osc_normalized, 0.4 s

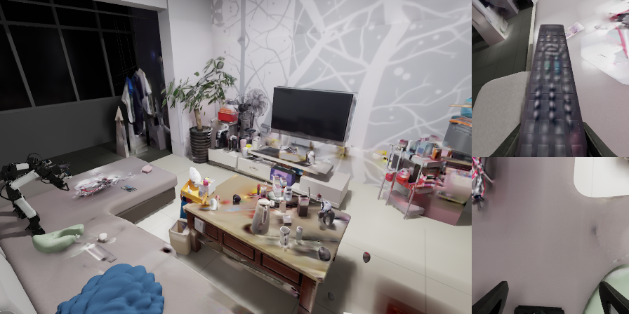R 276 -238 309, 45 3 -89, 4 -100 -1, 94. L 365 491 235, 82 19 -54, -3 -93 -38, 53. Camera -233 -2478 1366, 73 55 -40, 60 -80 0

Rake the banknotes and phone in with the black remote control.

[0.000, 0.000, 0.000, 0.000, 0.000, 0.000, -1.00, 0.304, -0.106, -0.064, 0.316, 0.057, -0.039, 0.71]
